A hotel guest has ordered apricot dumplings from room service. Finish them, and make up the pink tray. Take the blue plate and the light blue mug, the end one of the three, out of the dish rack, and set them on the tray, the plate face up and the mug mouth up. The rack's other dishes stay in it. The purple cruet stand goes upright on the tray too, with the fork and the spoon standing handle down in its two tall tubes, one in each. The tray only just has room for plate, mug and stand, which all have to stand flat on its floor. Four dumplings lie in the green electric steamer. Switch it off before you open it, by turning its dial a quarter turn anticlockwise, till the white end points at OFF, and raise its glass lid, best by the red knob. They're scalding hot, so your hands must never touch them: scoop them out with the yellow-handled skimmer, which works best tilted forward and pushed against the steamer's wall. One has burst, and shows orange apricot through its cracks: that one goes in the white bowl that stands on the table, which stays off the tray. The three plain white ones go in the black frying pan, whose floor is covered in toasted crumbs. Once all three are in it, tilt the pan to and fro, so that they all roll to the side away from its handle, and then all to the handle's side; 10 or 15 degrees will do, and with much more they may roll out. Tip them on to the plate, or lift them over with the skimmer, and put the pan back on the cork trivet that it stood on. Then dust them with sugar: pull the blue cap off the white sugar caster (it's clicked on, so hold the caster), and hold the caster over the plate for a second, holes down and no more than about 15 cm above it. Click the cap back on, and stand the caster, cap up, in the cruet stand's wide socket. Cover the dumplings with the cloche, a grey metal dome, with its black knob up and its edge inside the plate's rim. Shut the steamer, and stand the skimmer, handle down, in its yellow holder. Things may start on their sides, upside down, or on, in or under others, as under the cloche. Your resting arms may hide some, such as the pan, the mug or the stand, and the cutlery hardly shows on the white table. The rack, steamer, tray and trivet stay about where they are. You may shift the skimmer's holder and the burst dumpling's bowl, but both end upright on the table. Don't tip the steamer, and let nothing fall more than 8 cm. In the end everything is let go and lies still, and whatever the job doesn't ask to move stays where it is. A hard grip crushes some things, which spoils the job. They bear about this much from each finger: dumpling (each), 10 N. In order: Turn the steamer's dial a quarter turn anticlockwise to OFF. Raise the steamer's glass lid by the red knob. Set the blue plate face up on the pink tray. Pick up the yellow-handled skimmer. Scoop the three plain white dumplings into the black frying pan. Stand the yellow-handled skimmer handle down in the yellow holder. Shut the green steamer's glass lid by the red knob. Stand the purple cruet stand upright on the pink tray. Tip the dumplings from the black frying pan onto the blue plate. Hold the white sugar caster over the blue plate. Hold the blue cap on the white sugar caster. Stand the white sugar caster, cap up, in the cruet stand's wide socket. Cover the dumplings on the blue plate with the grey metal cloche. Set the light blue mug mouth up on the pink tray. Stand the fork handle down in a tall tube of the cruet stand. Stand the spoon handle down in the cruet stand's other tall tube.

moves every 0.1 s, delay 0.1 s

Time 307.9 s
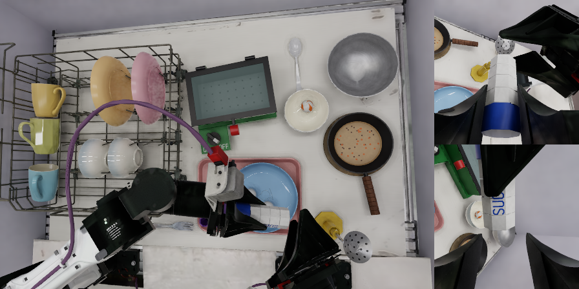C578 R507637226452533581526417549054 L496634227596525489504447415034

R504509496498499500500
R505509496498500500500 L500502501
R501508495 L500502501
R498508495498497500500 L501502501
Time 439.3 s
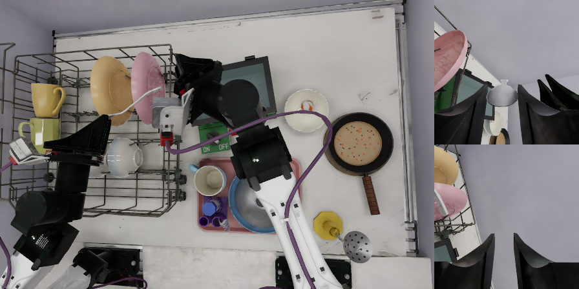C578 R456630297416509554532429563023 L414638273511510599548412504035

R545506486475520505500 L530495468498521522490
R545506483476521505500 L530489468499521521490
R545507480476521506500 L529487468499521520490
R545507478477521506500 L528489466499521520490
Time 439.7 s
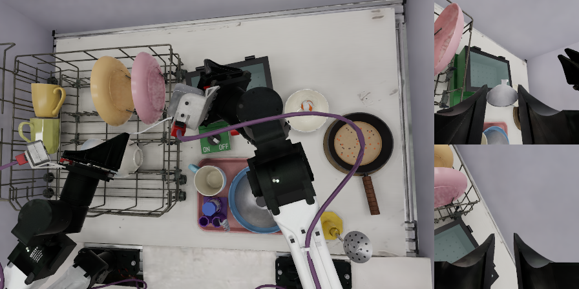C578 R471630293429520568550447568023 L424640264528520594568427495035

R545508475477522507500 L527490466499521520490
R544510474478522507500 L526492466498521520490
R543511471478522507500 L525492467498520520490
R542511469479522507500 L526495469498520521490
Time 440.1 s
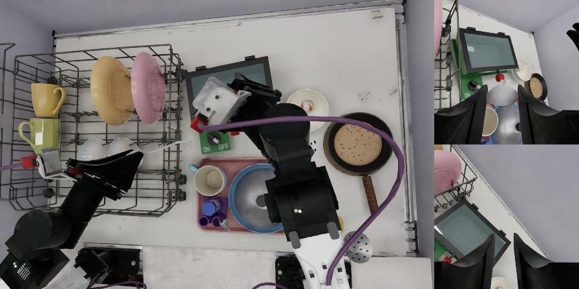C578 R483630287441529576565461565023 L431638256540528587578439484035

R531510477484517506500 L519500477498515516490
R529510475485517506500 L518502478497515516490
R530511474485518506500 L517500476497515516490
R525511478487515505500 L516495480499513512490
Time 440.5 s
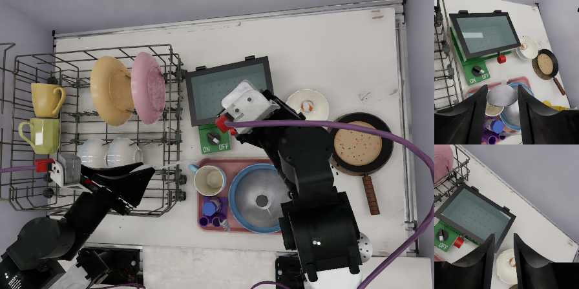C578 R494631279455538580579476556023 L437639249548539579584454472035

R528508474488516505500 L519492477500514512490
R530508471488518505500 L519494477500515513490
R525509474489515504500 L518493480500513511490
R527508471489517505500 L518495479500514511490
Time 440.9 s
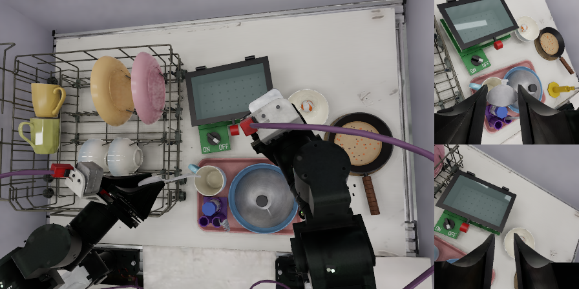C578 R502632271466545583588485544023 L444638243553546571584465460035

R527510469488518505500 L516499477500515512490
R524511473489516505500 L514497479501514510490
R525511469489517505500 L514499478501515510490
R526512466489518505500 L513502476502516510490
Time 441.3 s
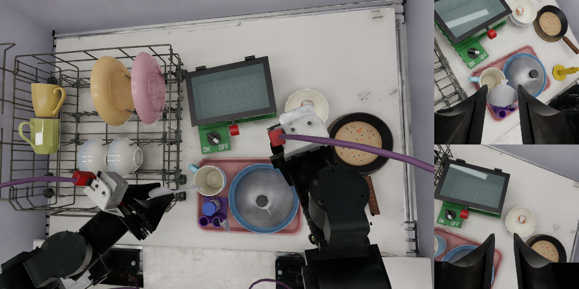C578 R509633263476551583595493532023 L448639237556553564582474449035

R523511470490516504500 L512501478502515508490
R524507468492517504500 L513505474502518509490
R524505467493517504500 L513508472503520510490
R518505476495513503500 L512515467503522511490
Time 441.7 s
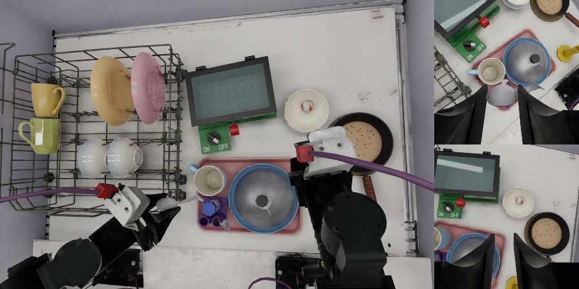C578 R516634253487556582599499516023 L450642231559558556576484437035

R511505485496509502500 L510522464503524512490
R504506495497504500500 L507528463503523512490
R502507500497502500500 L505533463503523512490
R502506501 L503520472502517507490
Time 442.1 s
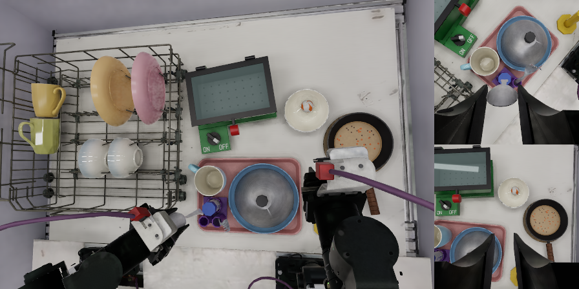C578 R518634249492557582600501509023 L454651221561566544562495421035

R501506502 L502515478502513503490
R501505502 L502511483502510500490
R501503502 L503513484502509499490
R500501502 L505510488502507498490
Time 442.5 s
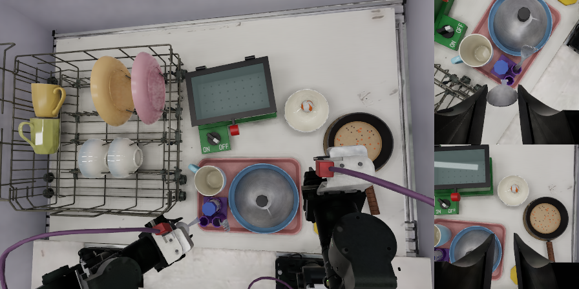C578 R518635249492558581600501509023 L453659216560571537553500415035

L506506492501504496490
L505503495501502496490
L504501495501502495490
L504500495501502495490
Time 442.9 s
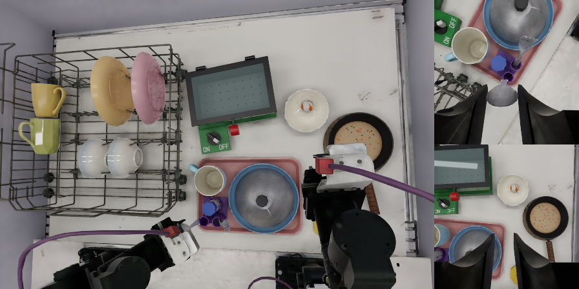C578 R519635249492558581600501509023 L453664215559572536551501414035

L504500495501502495490
L504499496501502495490
L505500496501502495490
L505497496501502495490
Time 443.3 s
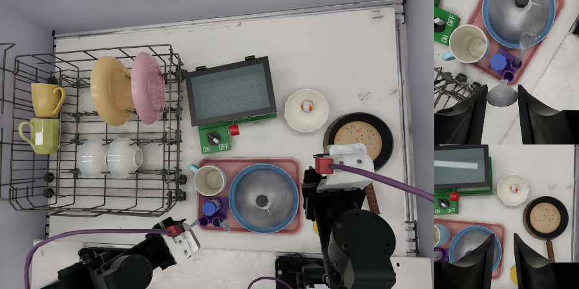C578 R519635249492558581600501509023 L452667214559572536551501414035

L505495496501502495490
L506492496501502495490
L505492496501501495490
L505492495500501495490
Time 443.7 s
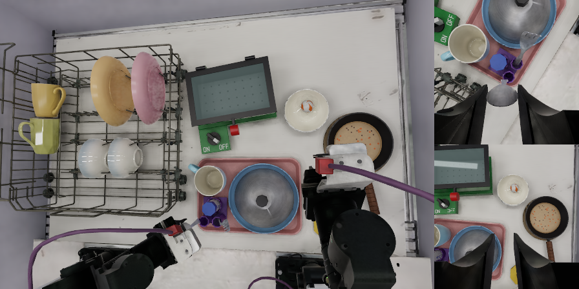C578 R519635249492558581600501509023 L452667214559572536550501414035

L505492495500501495490
L504493496500501496490
L503495498500501497490
L502499499
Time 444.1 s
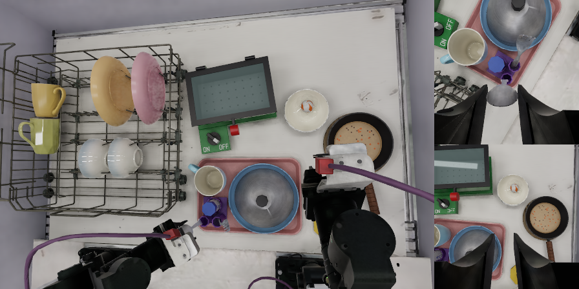C578 R519635249492558581600501509023 L453665213563569536549500413035

hold
hold
hold
hold
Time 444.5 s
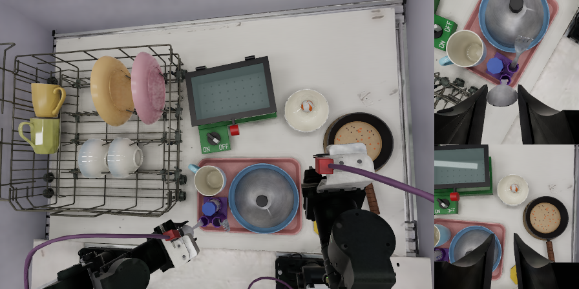C578 R519635249492558581600501509023 L453665213563569535549500413035

hold
L500502499
L501504499499500500490
L501503499
L501502499
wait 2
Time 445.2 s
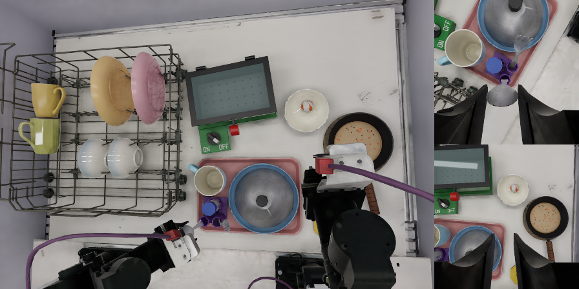C578 R519635249492558581600501509023 L454666213563569535548500412035

L501502500
L501504501
L501507500
L500509500
L500509501
L501508501
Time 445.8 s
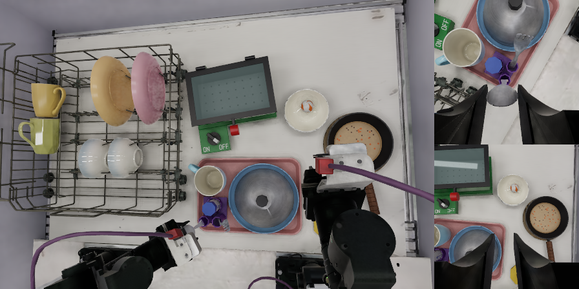C578 R519635249492558581600501509023 L453669213563570534548500412035

L501506501
L501506501
L500504501
hold
